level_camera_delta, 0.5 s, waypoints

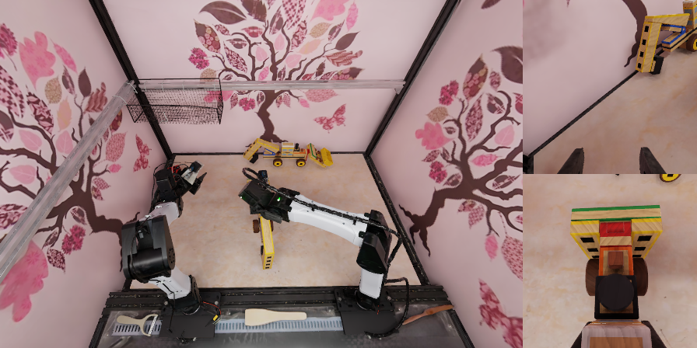R 1 689 436, -12 74 66, 99 5 12, 31. L -265 693 580, 38 25 89, 78 43 -46, 39. Camera 887, 0 77 63, 100 0 0

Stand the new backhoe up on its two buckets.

R502511512512529500487 L436554522461463478499
